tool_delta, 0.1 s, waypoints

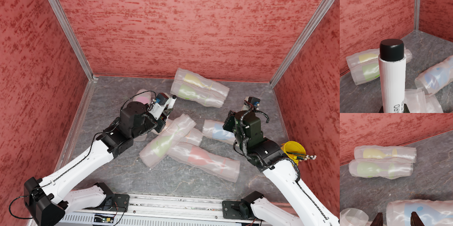R 256 650 406, 5 46 88, 94 27 -19, 29. L -3 626 412, 67 32 67, 68 10 -72, 17. Camera 941, 0 85 53, 100 0 0

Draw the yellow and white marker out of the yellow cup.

R480569519466499531501 L434457438503456484483
